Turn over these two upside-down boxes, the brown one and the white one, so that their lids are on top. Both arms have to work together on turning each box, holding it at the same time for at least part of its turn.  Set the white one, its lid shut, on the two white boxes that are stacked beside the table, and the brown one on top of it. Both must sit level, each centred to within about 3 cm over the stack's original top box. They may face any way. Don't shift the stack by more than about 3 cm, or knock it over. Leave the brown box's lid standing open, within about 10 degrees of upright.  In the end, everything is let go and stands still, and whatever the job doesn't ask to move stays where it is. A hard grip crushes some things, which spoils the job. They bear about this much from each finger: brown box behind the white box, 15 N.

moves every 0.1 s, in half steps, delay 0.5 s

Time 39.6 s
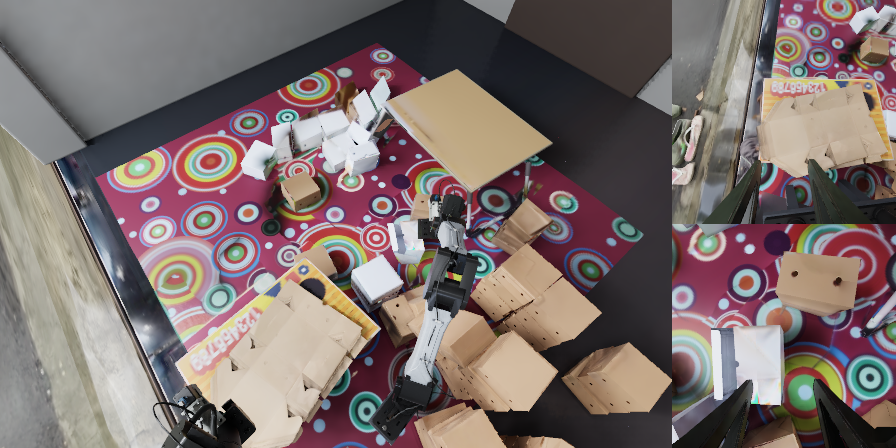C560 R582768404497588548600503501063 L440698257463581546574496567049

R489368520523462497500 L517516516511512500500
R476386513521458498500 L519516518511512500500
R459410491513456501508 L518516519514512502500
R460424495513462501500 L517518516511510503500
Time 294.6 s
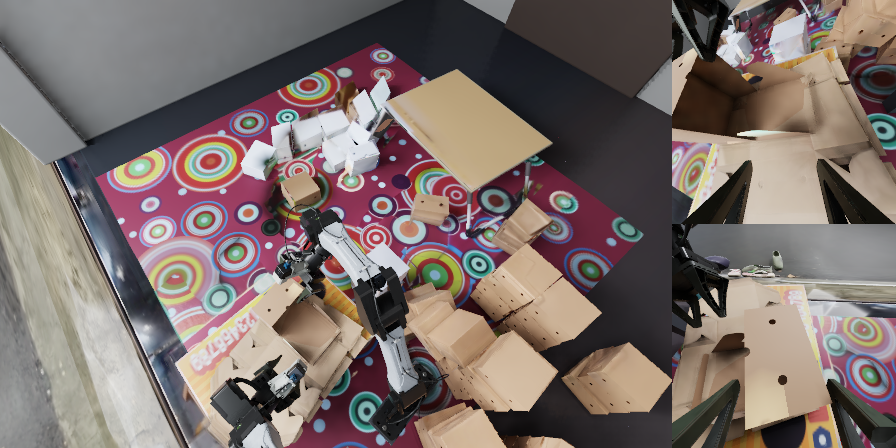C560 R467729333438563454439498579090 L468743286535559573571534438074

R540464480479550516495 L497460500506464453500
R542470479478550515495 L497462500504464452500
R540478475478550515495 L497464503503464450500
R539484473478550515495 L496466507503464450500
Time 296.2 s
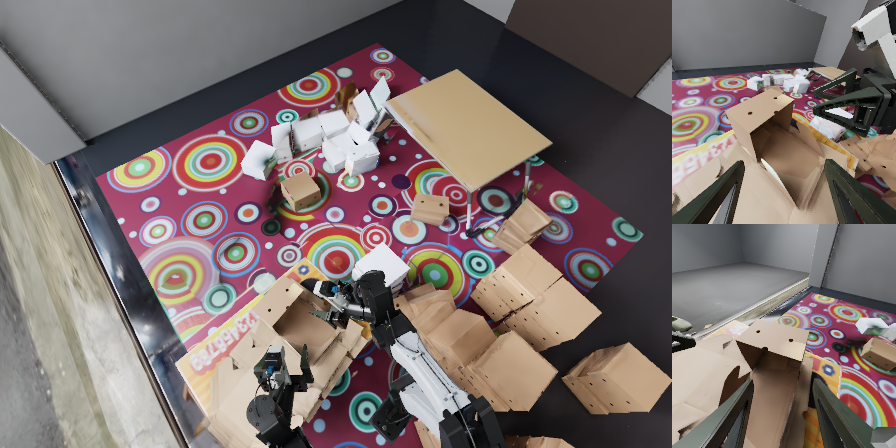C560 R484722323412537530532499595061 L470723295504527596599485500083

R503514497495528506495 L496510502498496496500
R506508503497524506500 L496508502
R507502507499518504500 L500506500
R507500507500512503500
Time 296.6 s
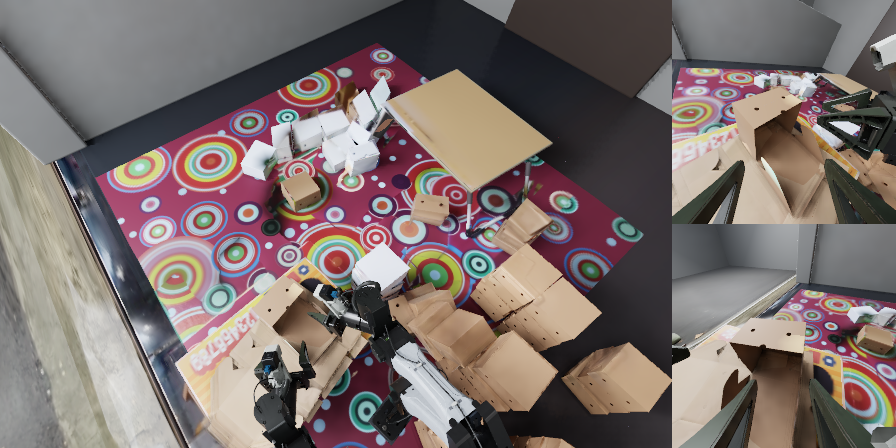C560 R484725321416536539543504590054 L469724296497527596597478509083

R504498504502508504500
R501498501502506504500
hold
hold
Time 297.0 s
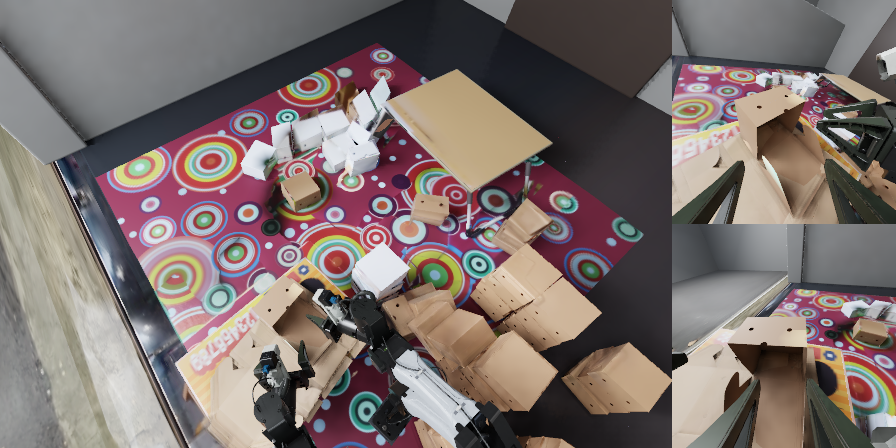C560 R483727320419536546551506586049 L468726296496528596596476511083

hold
hold
hold
hold
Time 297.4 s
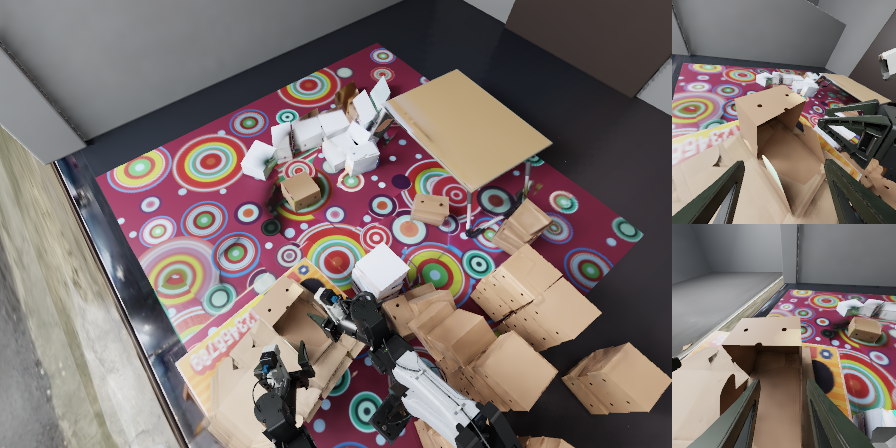C560 R484727321420536549554507584049 L468726296496528596596476511083

R488514522500490500500 L502512518500490500500
R476528546500482500500 L505524538500482500500
R470544555497474497500 L503538544496474499500
R462542543498476496500 L476548537493474496500
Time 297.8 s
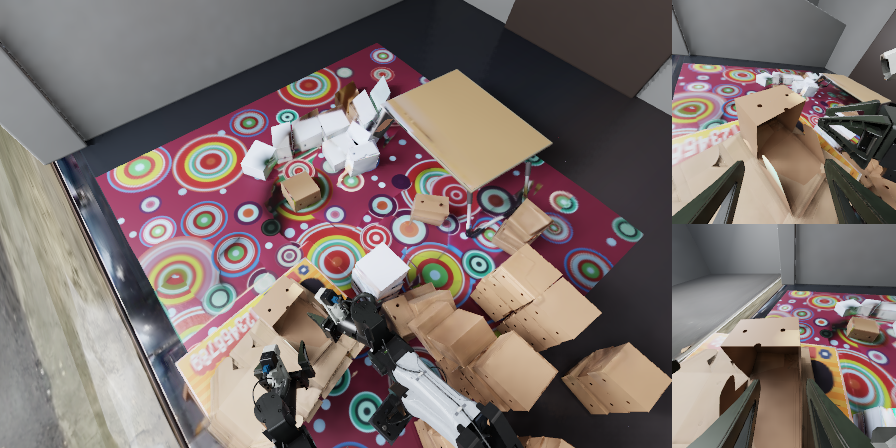C560 R484727321421535550555507583049 L468726296496528596596476511083

R454510534506480503500 L456544530494478497500
R456500530509488503500 L451538523494486497500
R465502525507492501500 L460522520499492499500
R467500521506494500495 L464504521503494500500
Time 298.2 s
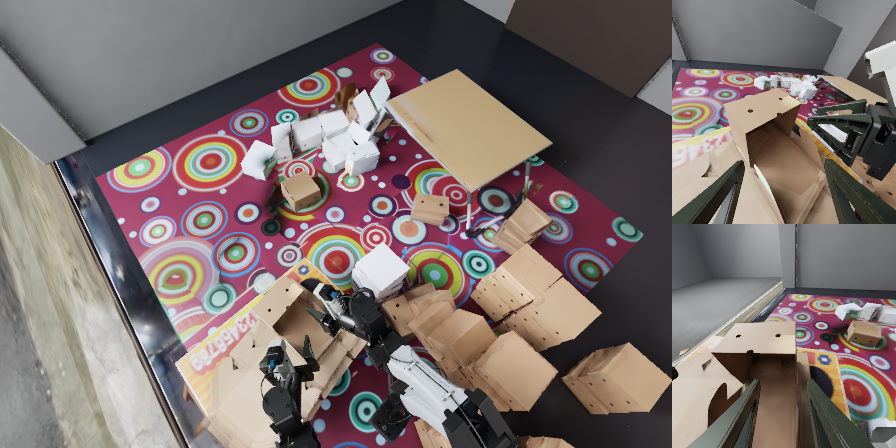C560 R482731325419535548554508584049 L471727301495526597597477511083

R471498522506494500495 L468496522504496501500
R475494523507496501500 L470490523
R478494523507498501500 L472484523506498503500
R477494522 L475482523506500503500
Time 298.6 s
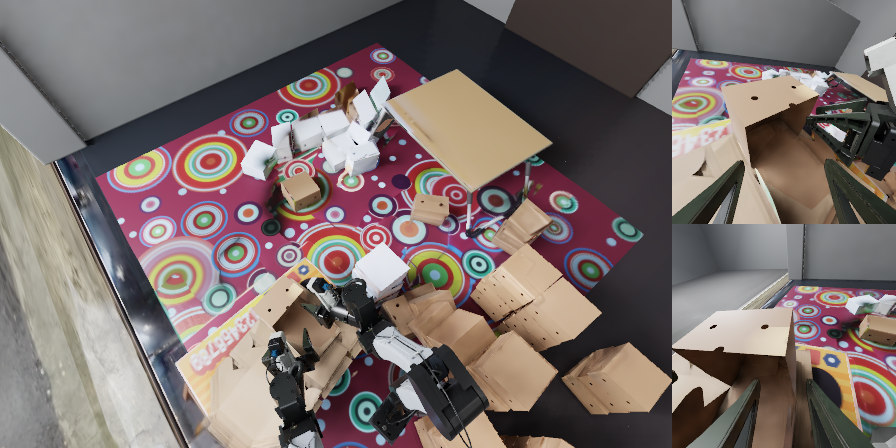C560 R478738331417536542548509587049 L468736305488530595595476519083

R479494522 L478482520506500503500
R482492522504498501495 L478482520506500503492
R482492522504498501495 L479482522506502503492
R484490520 L482480519507502504500
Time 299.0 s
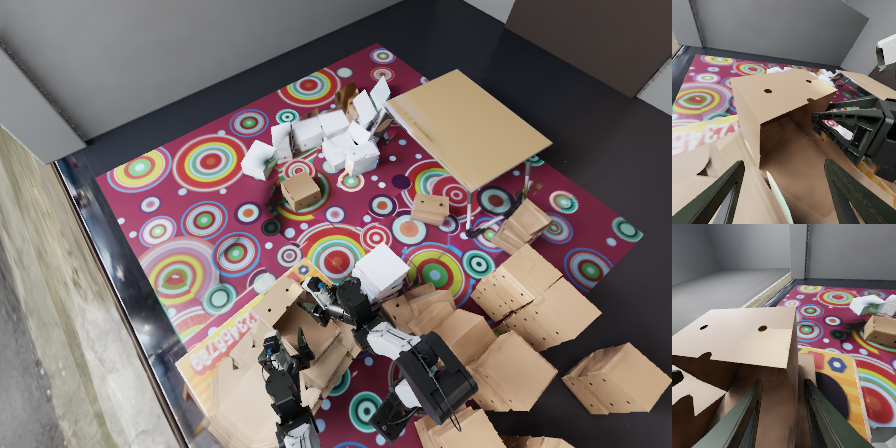C560 R475740332416536541547509588044 L465740307486532594594476522083

R486488517 L485478516507502504500
R488486516 L488478513506502503500
R489486514 L488480513506502503500
R489486514 L488480513506502503500
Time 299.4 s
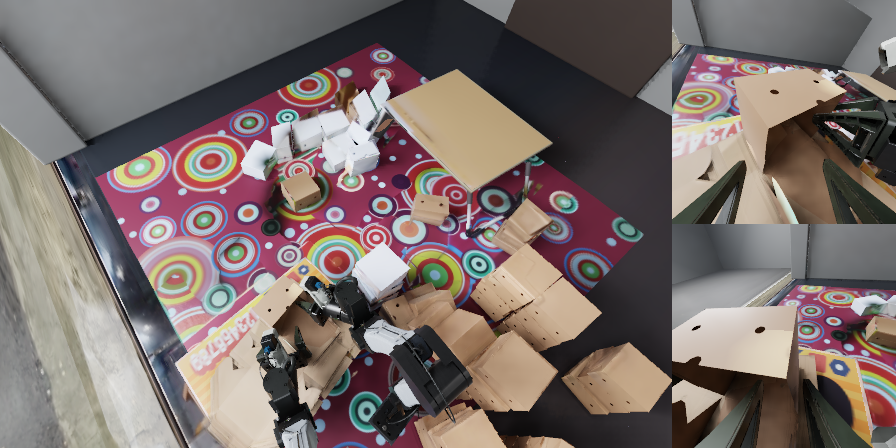C560 R473741333416536540546509588041 L463741308485532594594476523078

R489486514 L488480513506502503500
R490488510 L492482512
R495494506 L496488507
L497496503
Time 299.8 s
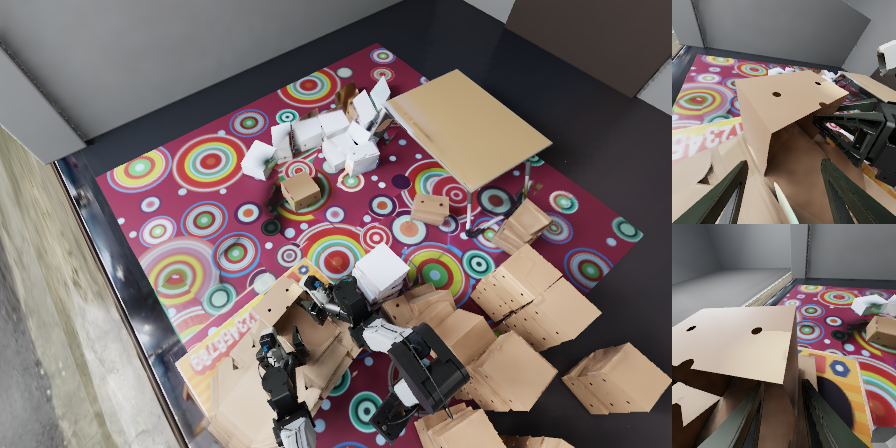C560 R473741333416536540546509588040 L463741308485531594594476523076

hold
hold
hold
hold
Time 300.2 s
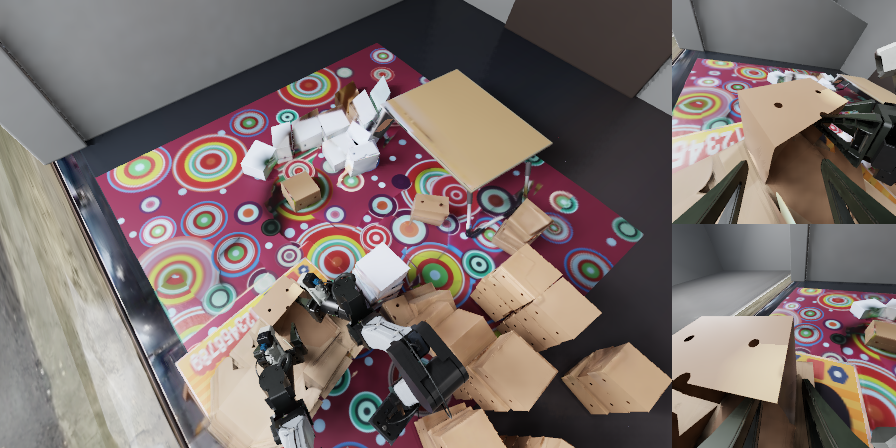C560 R471740335416535541546508588040 L461739310486529595595476522076

R499502499500500500495 L500500503500498500493
R497502497500500500495 L500500506500500500493
R497502497500500500495 L499502507500498500489
R496500499500500500495 L499502510500498500492
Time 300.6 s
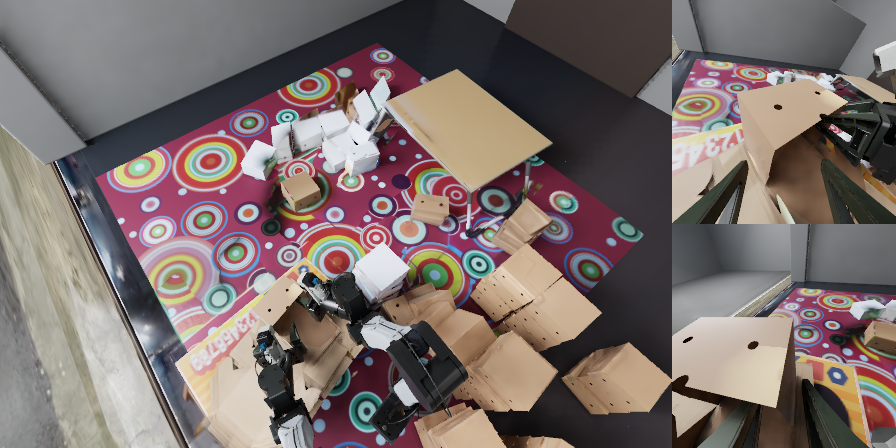C560 R471740335416535541546508588040 L461738310486529595595476521076

R496500496500502500495 L503504511
R494500495500502500495 L505502510
R494500495 L507502510
R496498493 L509500511
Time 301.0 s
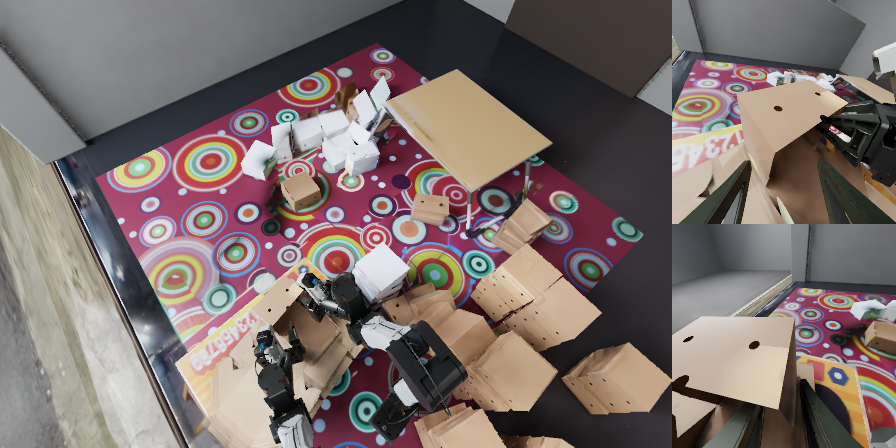C560 R471740335415535540546508589035 L461738311486529595595476521067

R494498492 L512502511
R493498487 L513502512
R494498486 L516502509
R494498486 L514500508
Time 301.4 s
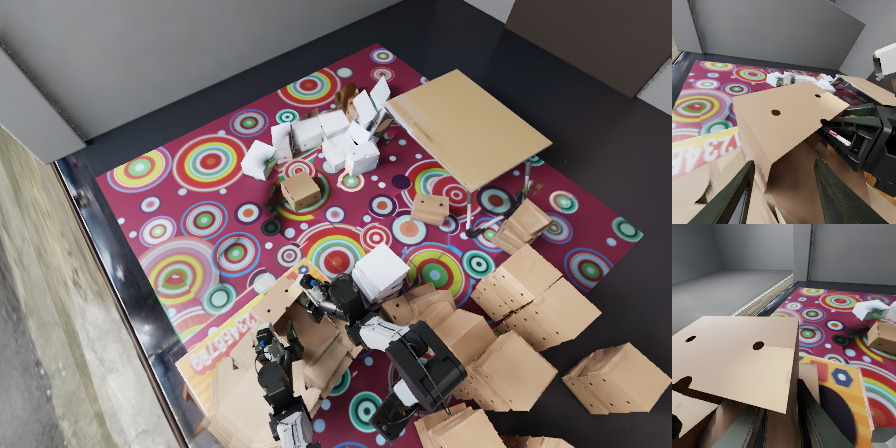C560 R470740334415535540545507589028 L461738312486528595595476521062

R495498485496496504500 L516500507
R495498485496496504500 L516500507
R495498485496496504500 L519500507500504497500
R495498485496496504500 L517500505500504497500
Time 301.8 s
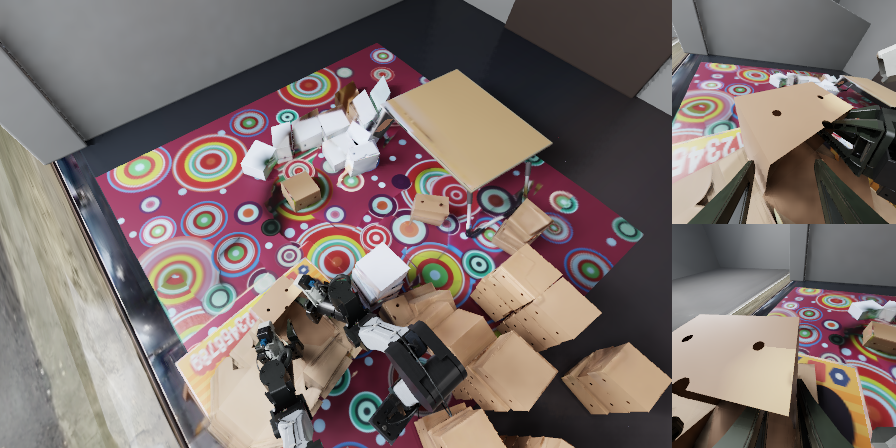C560 R469740335417536543547505588028 L460739313483529594595478524062

R495500485496494504500 L514502505500506497500
R495502482496494502500 L514500505500506497500
R495504482496494502500 L513500504500506497500
R497504483497494500500 L513500504500506497500
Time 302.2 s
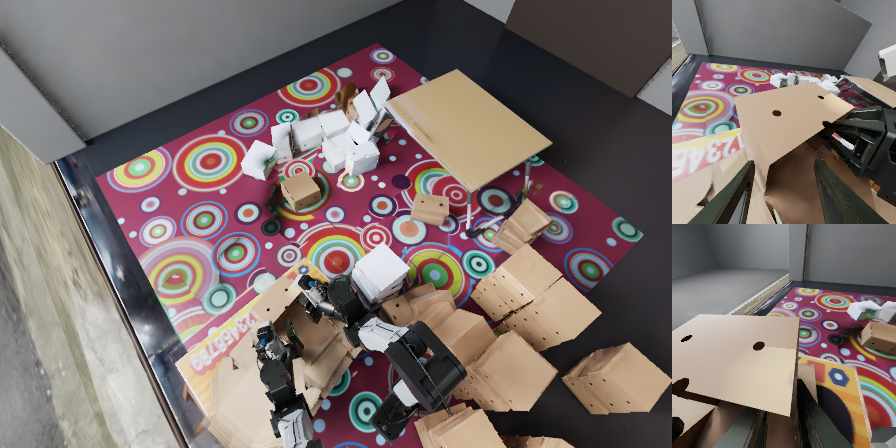C560 R469740335417536543548505588028 L460738313483528594595478524062

R497504483497492500500 L513500504500506497500
R495502485497492500500 L513500504501506499500
R495500485499492501500 L511500503
R495500485499492501500 L511500503
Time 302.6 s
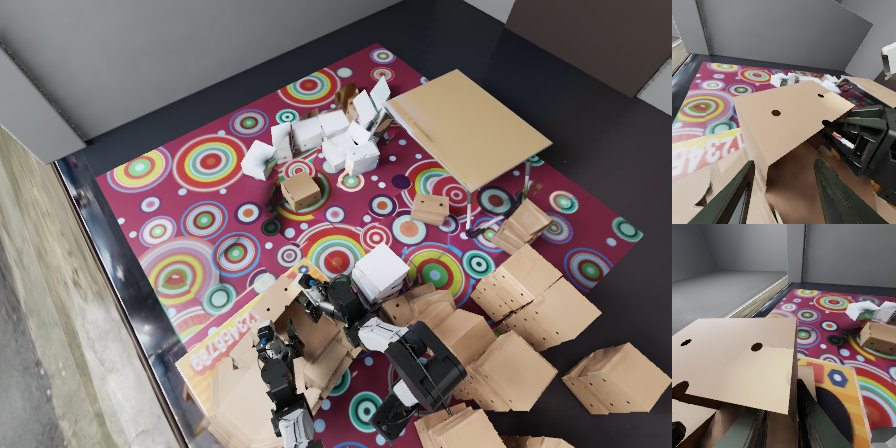C560 R469739335417535544549506587028 L460739313482529594594478525062

R494500486499492501500 L511500503
R494500489499494501500 L511500503500506500500
R493500487499492501500 L513500504500506500500
R494500489499494501500 L511500503
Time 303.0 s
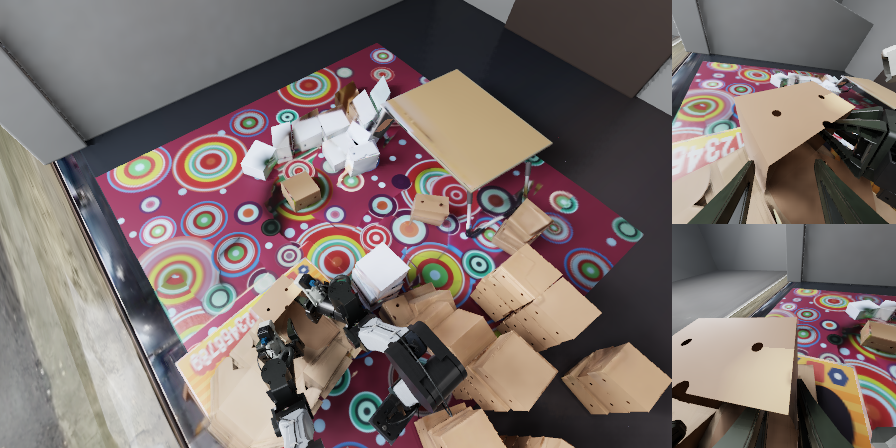C560 R470740335418535544549506587028 L460739313482529594594477525062

R494500489499494501500 L511500503
R494500489499494501500 L511500503
R494498489499494501500 L511500503
R493498490499494501500 L511500503
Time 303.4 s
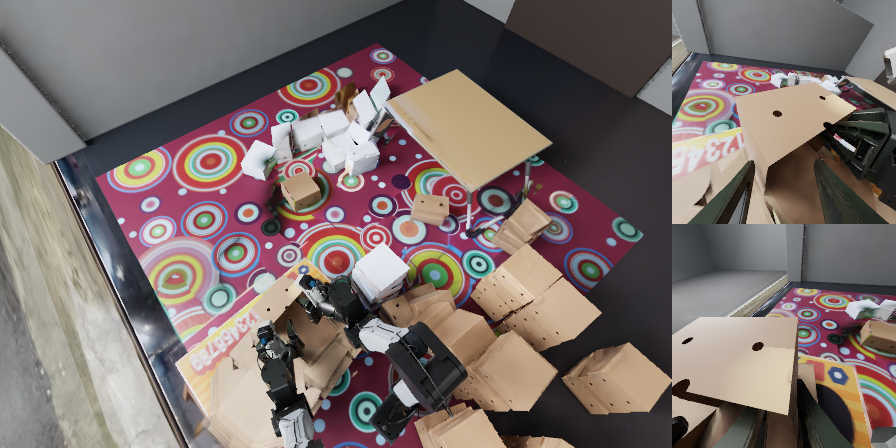C560 R470740335418535544549506587028 L460739313482529594594477525062

R493498490499494501500 L511500503
R493498490499494501500 L511500503
R493498490499494501500 L511500503
R494482489499494501500 L513482504
R494464489499494501500 L516464507
R507456498500492503500 L531458513501506499500
R516452512503492506500 L546452521507508501500
R522454523503492503500 L555456530506508497500
R523458522501488499500 L555460530501506493500
R523460522497488492500 L555460530497506486500
R523458522494490489500 L553458531495508479500
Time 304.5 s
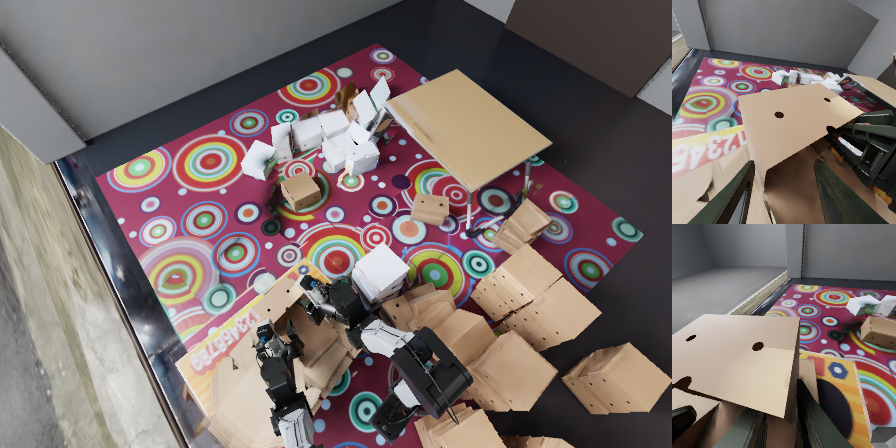C560 R472740333419538544550507586028 L460738313482532593594477527062

R525454523494490486500 L550456534494510475500
R526458525493492485500 L553458534492512473500
R528460526493492485500 L558460535492512471500
R531464529493494485500 L559460537492512471500
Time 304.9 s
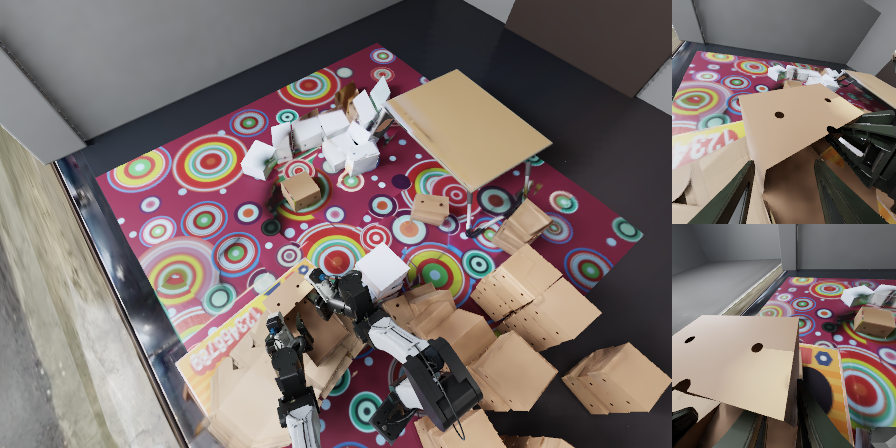C560 R479739336422545544553511584028 L468737316484537591593475526062

R531468532491494483500 L560464538492514468500
R531476532488496481500 L561470541489514468500
R532486533485496481500 L562474539488514466500
R536488534484498479500 L566472541488516466500
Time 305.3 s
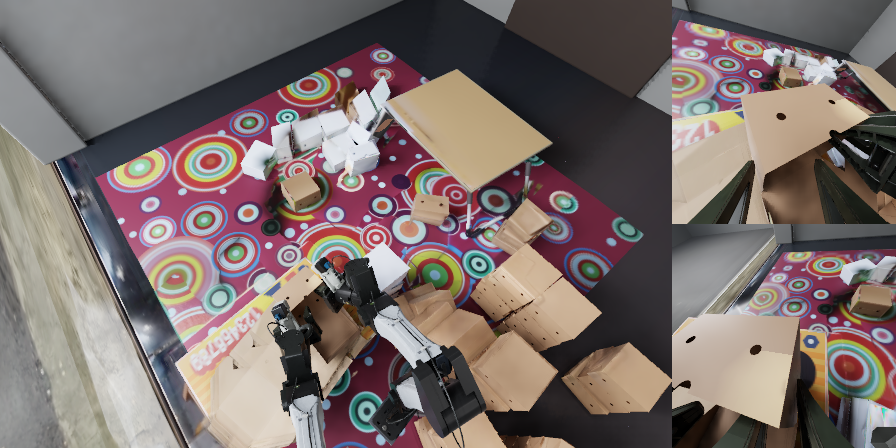C560 R486737339429560538556514582028 L474735320490549587590467529062

R538490536484498479500 L569472541489516465500
R539492537484500479500 L570474539489516465500
R541496536482500478500 L570474539488516466500
R543500536480500478500 L570474539488516466500
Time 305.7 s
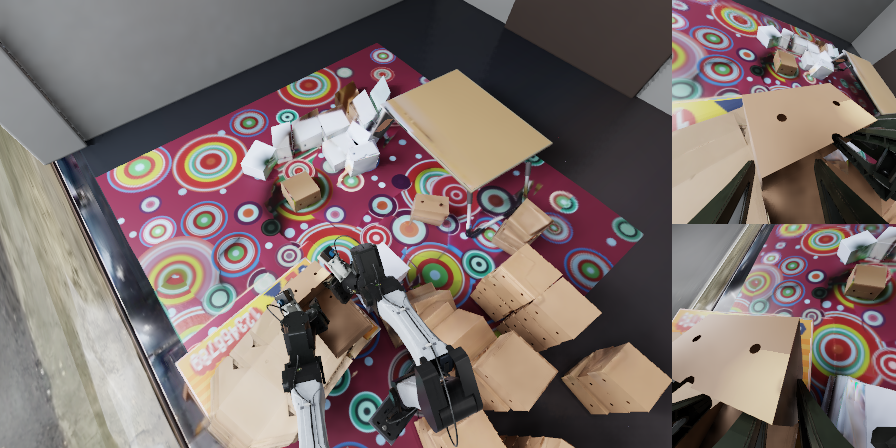C560 R494734342438571533560515579028 L480733324499559580585458532062

R545500534480500478500 L572474540486516465500
R545504534477502478500 L572474540486516465500
R546504533477502478500 L570472542488516466500
R548506534477502478500 L570472542488516466500
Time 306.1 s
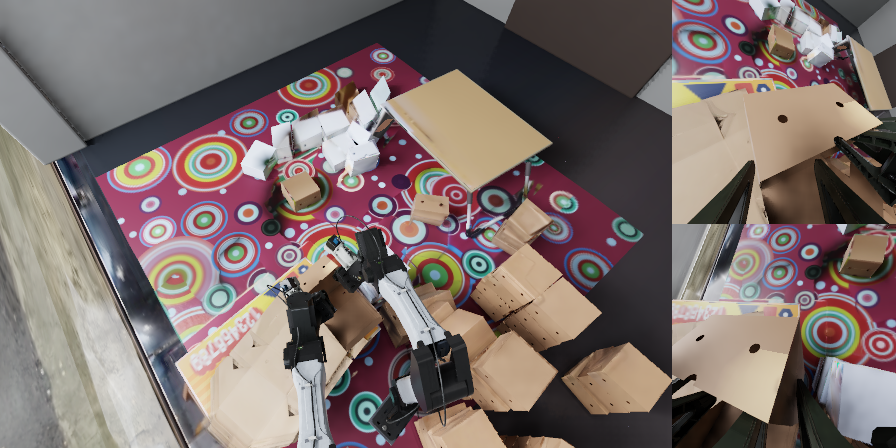C560 R501732346449582525564517575028 L486733329510568572579451536062

R549508533475502477500 L570470542488514466500
R549508533475502477500 L571468545488514466500
R552512533474504478500 L569468543488514466500
R553514531472504477500 L568468545488514466500
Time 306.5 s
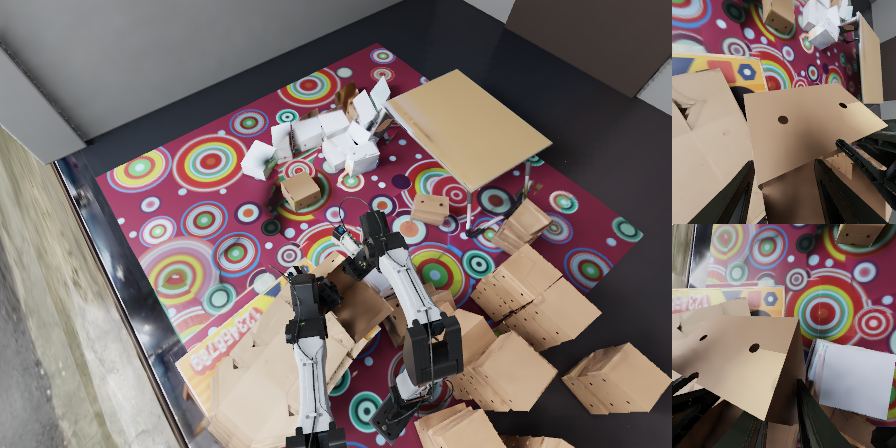C560 R509731350461591515568518571028 L494733334522576561573445541062

R553516528471504478500 L568468545489512468500
R554518527470504477500 L568470545489512468500
R556520525478504485500 L569470543496512475500
R557522524487504490500 L569470543507512481500
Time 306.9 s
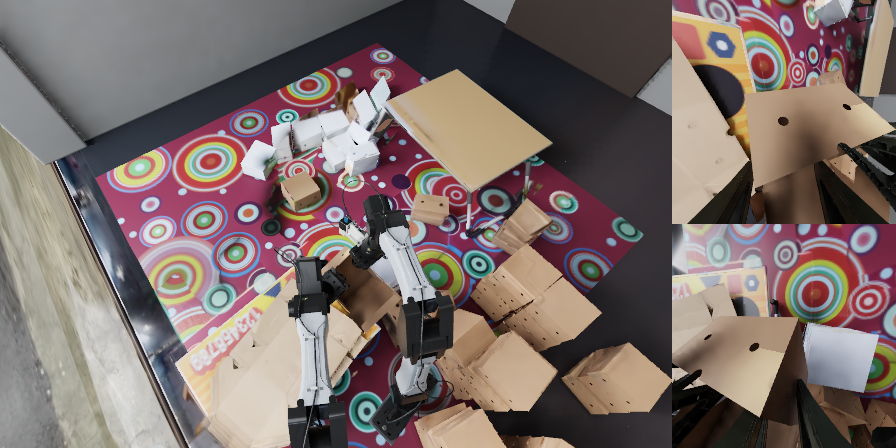C560 R516730354473596503573518566028 L501733338535580549566442548062

R559520520490504496500 L570470539512512487500
R558520517490504499500 L569468535512512490500
R554524515490500502500 L567472534511510491500
R554528515490498502500 L566474532513506493500
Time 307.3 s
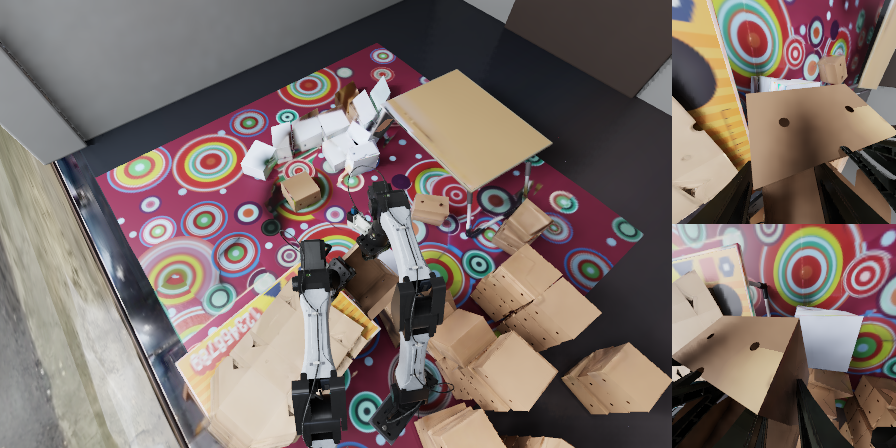C560 R524730359484598491578518560028 L508733343547581536560441554062

R550528514492496503500 L563476529514504497500
R543526513495496506500 L557476530516504498500
R536524509495494506500 L548474531517504500500
R521524506495494506500 L532474527517502500500
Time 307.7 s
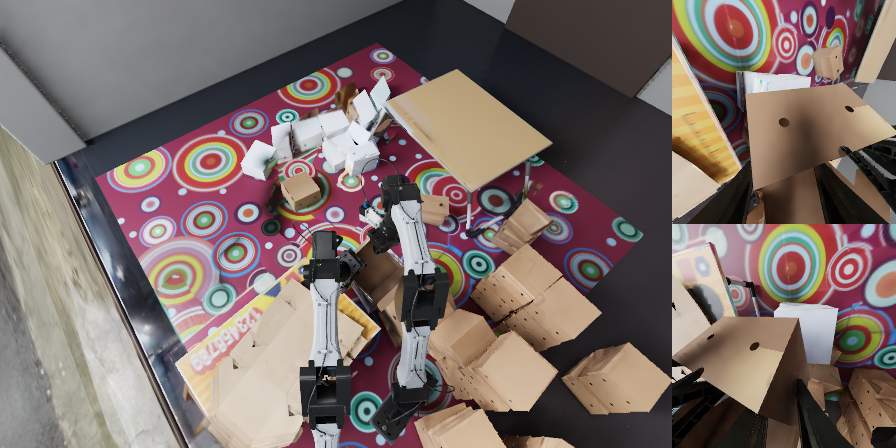C560 R533730364486599493581516557028 L517733349551579534561439551062

R514524505493494504500 L528474526517502500500
R513526504492496506500 L525476526517502500500
R517526505492496506500 L529476525514502500500
R520526505492498506500 L532478525514504500500
